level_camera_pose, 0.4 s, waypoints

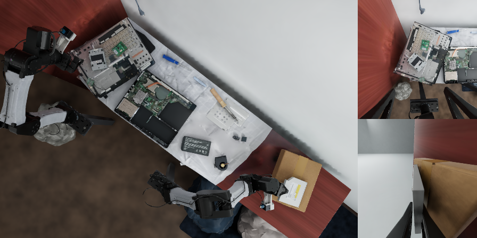R 513 1167 -299, 88 36 -33, -33 93 13, 17. L -431 962 300, 26 90 35, 81 0 -59, 95. Camera 1265, 0 100 4, 100 0 0
R628792175588536467467593513017 L392741325526590535581500441095

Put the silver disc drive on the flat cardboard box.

R629794174583546468457589516034
